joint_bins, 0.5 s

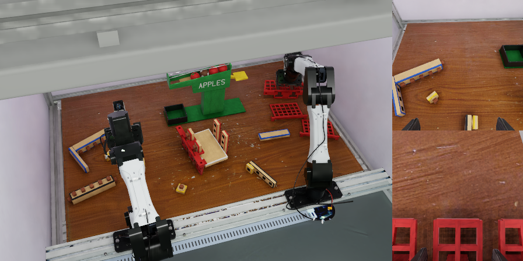R joints -12 135 110 -35 2 2, 555 -445 43, 47 -15 -87, -27 -96 2, 61. L joints 3 39 47 -38 5 2, 260 307 253, 86 -3 -51, -3 -100 2, 65. Camera -598 311 1164, 65 -19 -74, -27 -96 1

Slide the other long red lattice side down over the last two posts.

128 128 127 129 128 128 174 128 128 128 128 128 128 186
